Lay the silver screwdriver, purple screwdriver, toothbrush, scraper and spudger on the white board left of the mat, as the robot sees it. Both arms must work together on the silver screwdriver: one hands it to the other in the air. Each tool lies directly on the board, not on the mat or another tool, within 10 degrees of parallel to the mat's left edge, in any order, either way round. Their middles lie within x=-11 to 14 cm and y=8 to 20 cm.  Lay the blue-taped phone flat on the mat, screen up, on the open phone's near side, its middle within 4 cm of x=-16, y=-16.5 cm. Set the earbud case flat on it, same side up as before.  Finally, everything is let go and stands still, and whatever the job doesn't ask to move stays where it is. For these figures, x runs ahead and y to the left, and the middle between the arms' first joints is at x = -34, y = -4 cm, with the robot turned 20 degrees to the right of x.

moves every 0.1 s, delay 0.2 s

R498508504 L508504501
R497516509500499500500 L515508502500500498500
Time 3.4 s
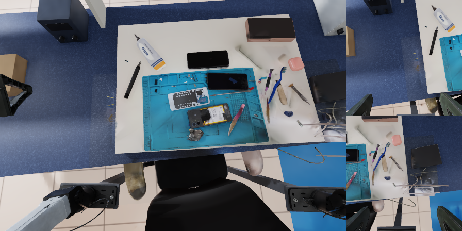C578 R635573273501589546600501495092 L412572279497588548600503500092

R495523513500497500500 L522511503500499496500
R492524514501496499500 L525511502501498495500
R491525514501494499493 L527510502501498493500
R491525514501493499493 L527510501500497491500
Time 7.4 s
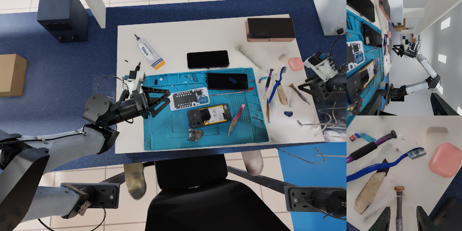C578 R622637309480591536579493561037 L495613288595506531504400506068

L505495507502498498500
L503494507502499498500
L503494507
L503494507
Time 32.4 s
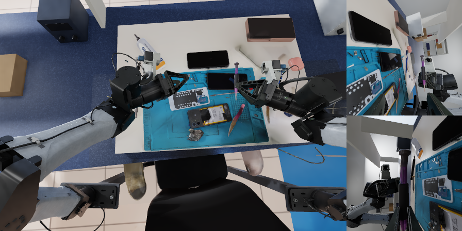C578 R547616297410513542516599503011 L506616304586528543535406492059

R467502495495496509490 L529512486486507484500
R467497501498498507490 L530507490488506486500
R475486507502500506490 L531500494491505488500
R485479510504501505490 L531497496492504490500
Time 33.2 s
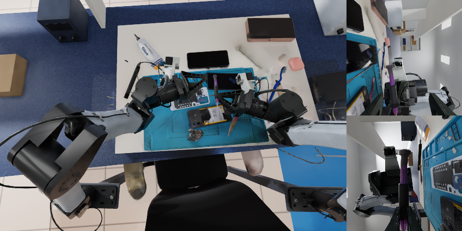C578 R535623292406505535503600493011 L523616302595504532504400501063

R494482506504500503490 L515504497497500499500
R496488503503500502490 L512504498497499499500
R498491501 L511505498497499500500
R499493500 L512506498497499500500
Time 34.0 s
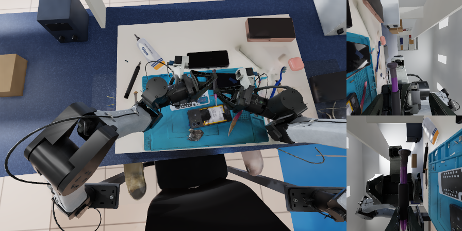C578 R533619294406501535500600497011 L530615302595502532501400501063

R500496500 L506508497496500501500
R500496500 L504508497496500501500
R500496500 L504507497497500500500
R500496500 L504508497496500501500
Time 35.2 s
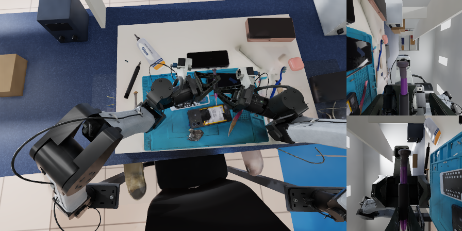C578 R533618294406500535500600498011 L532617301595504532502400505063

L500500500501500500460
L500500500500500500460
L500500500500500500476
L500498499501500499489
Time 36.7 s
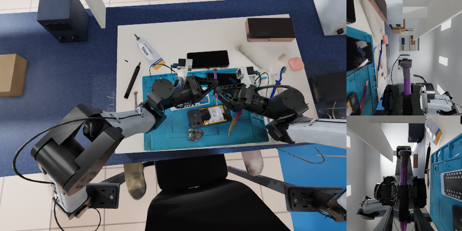C578 R533618294406500535499600499030 L532617301595504532503400504011

R525502500499500499500 L474500499
R533505501498502495500 L465502495500500502490
R536508500497503491500 L461496495501500503490
R534510499496504485500 L462489492503501504490
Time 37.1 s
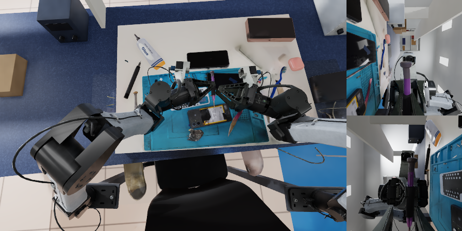C578 R536618295407500536500600499030 L529621300594506533504400506011

R533511499496505481500 L464487488505502505490
R533509500498505479500 L465492486504502509490
R534508502499507478500 L465497485504502512490
R535509506500508477500 L465497485505501514490
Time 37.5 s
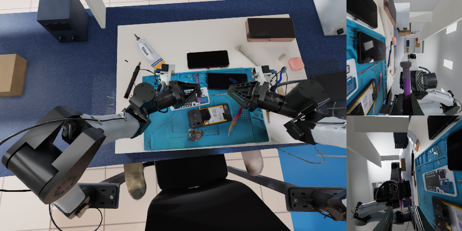C578 R546620295410520539517598489030 L517622299593512535510401508011

R534507511502509477500 L465495485506501516490
R533503517504509477500 L466495485507501518490
R533501520504509477500 L466494486508501520490
R534502520503510476500 L465495488509500522490
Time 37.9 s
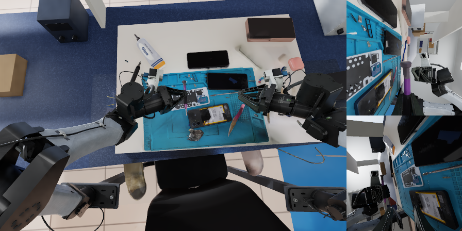C578 R556625293421547540542588479030 L507625294589530535528405512011

R534503520502510476500 L463497490510499523490
R535504519502510475500 L462499492510498524490
R536504520502511475500 L462501493510498525490
R537506519501511475500 L461503493509498526490
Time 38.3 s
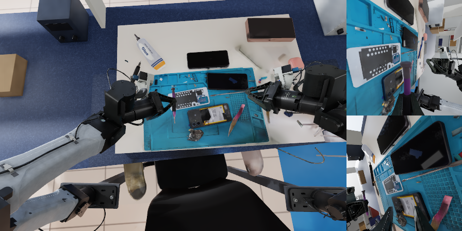C578 R564627295439567542562573473030 L497626288579551533551415510011

R537508519500512474500 L462501495509498526490
R537512518499512474500 L462499497509497526490
R538517516498512473500 L464497499510497526490
R538522514496512472500 L466495500510498525490
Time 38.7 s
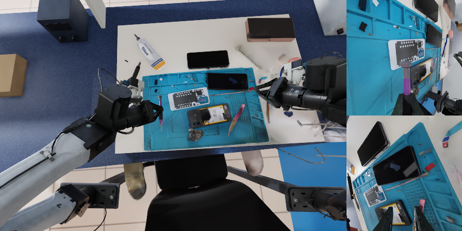C578 R573627298462581545576555466030 L485630282561572534573433510011

R539523513495512472500 L467494500510498525490
R537521513496511473500 L467494500509498524490
R536521511497510474500 L467494499508498524490
R534521510498509479500 L466495499508498521490
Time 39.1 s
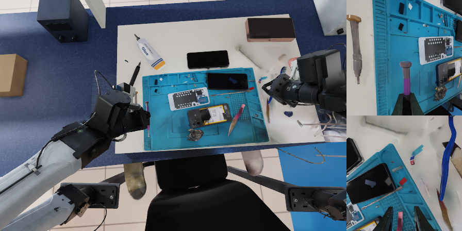C578 R583631300489590542584531456030 L473634278538585537589456510011

R533521509498507484500 L467496499508498519490
R524517506498505489500 L465499496507498517490
R517513504499504493500 L463506490504498516490
R512510503499504495500 L471508491502499512490
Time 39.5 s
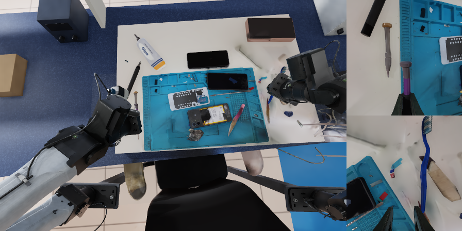C578 R590635302507591541586515452030 L464634276519589542596475510011

R511510502499504497500 L474508491501499510490
R510510502498504497500 L475508491501499508490
R510510501498504497500 L474509490500499507490
R508509501499504498500 L477507493500498506490
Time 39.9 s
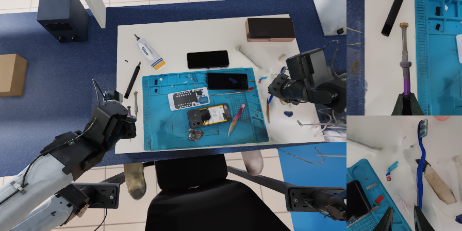C578 R592635303510591541586512451030 L456636274509589545599486509011

R504505501 L480506494500499505490
R502502501 L482507494500499504490
L482507494500499503490
L483506494
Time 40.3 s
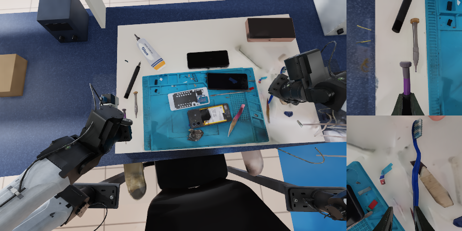C578 R593637303513591539586509449030 L453637272505589545599489509011

L485505496
L486505496
L488505496
L491504496
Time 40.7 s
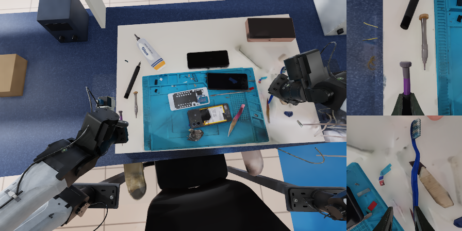C578 R594637303514591539585509448030 L449639271504589545599491510011

L494502497
L495502497
L495502497
L496502498
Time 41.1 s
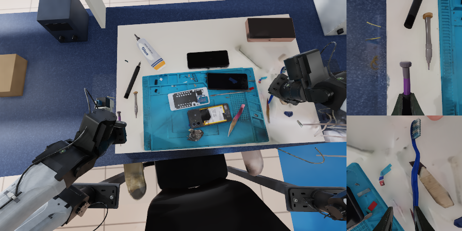C578 R594637303514591539585510448030 L448640271503589545599492510011

L498501499
hold
hold
hold
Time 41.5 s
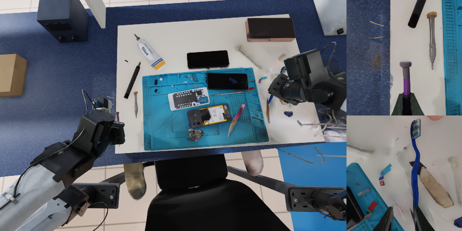C578 R594637303514591539585510448030 L446640270502589545599492510011

hold
hold
R506508497497500499500 L499506498497500502490
R510514496496500498500 L498511496495499503490
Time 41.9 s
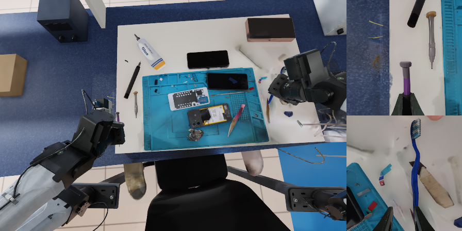C578 R594638303514591539585509448030 L446640270503589545599492510011

R512517495495499498500 L497513495494499504490
R508518492494498498500 L497515495494499504490
R505519490494498498500 L497515495494499504490
R503519488494498498500 L497515494494499504490
R502516489494498498500 L497511496495500503490
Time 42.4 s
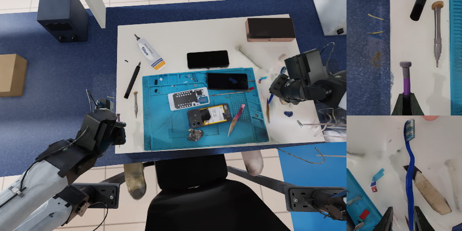C578 R597641304516592537584507447030 L446643269501591541599495510011

R502515488494498498500 L497509496496499503490
R502515488494498498500 L497510496496500503490
R502513489495498499500 L498509496496500503490
R502512489495498499500 L498509496496500503490
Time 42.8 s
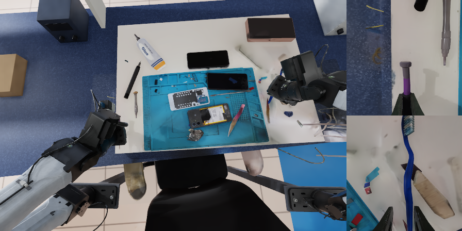C578 R597644303517592534584505447030 L445646268499593537599497510011

R502511489495498499500 L498508496496499503490
R502512489495498499500 L498508496496499503490
R502512489495498499500 L498507497497499503490
R502510489496498499500 L498505498498500502490
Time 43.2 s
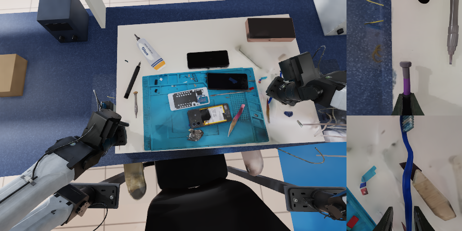C578 R597645303517593533584503447030 L445648267497594534599499510011

R502509489496498499500 L499504498
R502508489496498499500 L499503498
R502508490496498499500 L499503498
R502508489496498499500 L499503498
R502508489496498499500 L499503498
R502508490496499500500 L499503499
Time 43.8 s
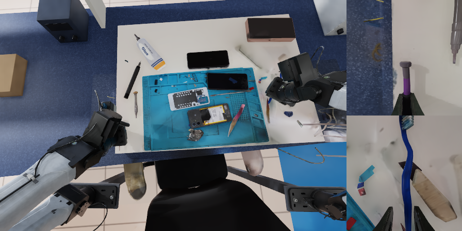C578 R597646303517593532585503447030 L444648267496594533599500510011

R501505493 L499502499
R500503496
R500502497
R500502497
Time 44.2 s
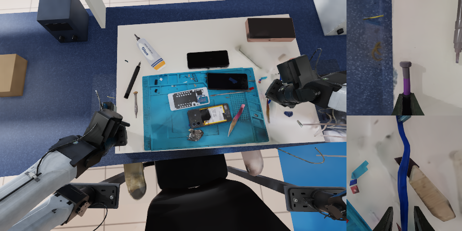C578 R597647301518594531585501448030 L444649267496595532599501510011

R500502497499500500470 L499499500500499501514
R500502497499500500470 L499499500500499501513
R500502497499500500491 L499497501501499500510
R500502497499500500491 L500496501
